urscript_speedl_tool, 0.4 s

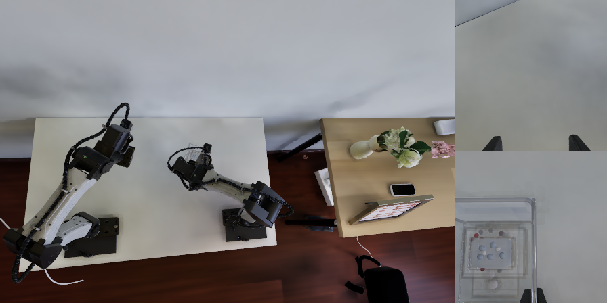R 102 1097 232, 17 85 50, 96 -3 -28, 3. L -187 950 242, 11 91 39, 96 1 -29, 49. Camera 1158, 19 95 25, 98 -19 0

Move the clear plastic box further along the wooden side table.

speedl(in_tool([0.001, 0.001, 0.000, 0.00, 0.01, -0.01]), a=5) # right
rq_move(255) # right
speedl(in_tool([0.000, 0.000, 0.000, 0.00, 0.00, 0.00]), a=5) # left
rq_move(120) # left
